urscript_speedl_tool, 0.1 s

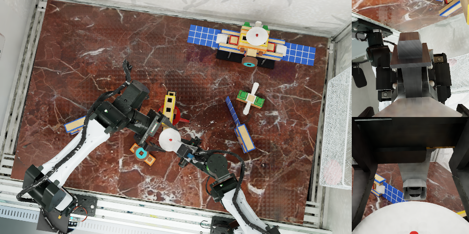R -21 1156 136, -83 9 55, 53 -18 83, 11. L -23 1119 130, 78 51 -37, 53 -21 82, 69. Camera 1361, 0 98 17, 100 0 0

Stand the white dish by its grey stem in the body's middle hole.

speedl(in_tool([0.012, 0.002, -0.002, -0.01, 0.03, -0.02]), a=5) # right
rq_move(255) # right
speedl(in_tool([0.000, 0.000, 0.000, 0.00, 0.00, 0.00]), a=5) # left
rq_move(24) # left
